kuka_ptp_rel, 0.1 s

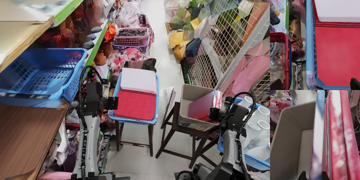R joints -38 65 47 -20 -22 2, 309 -388 909, 80 -14 -58, -35 -90 -26, 23. L joints 2 78 86 -54 11 11, 366 210 1011, 68 -16 -71, -23 -97 0, 93. Camera -78 78 1603, 65 -2 -76, -7 -100 -3

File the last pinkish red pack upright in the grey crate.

R: PTP_REL {A1 -2.02, A2 -1.57, A3 1.70, A4 -3.87, A5 -1.45, A6 -1.34}
R: GRIP(38.5)
L: GRIP(93.1)
